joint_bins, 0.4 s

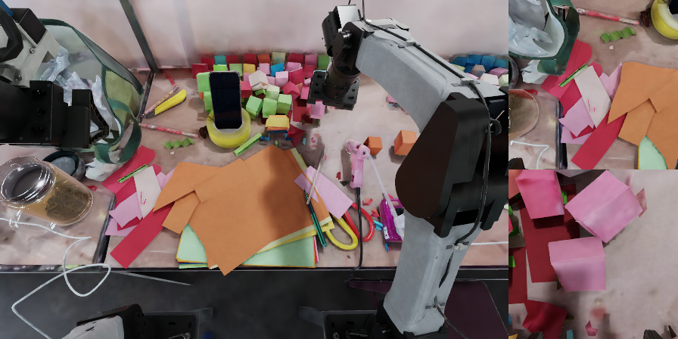R joints 9 127 113 -57 8 20, 509 -173 107, 35 -8 -93, -21 -98 0, 60. L joints 12 77 98 -85 6 12, 274 273 303, 44 0 -90, -1 -100 -1, 92. Camera 67 18 571, 47 -1 -88, 0 -100 1

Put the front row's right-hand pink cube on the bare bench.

131 134 138 122 129 132 165 128 128 128 128 128 128 255
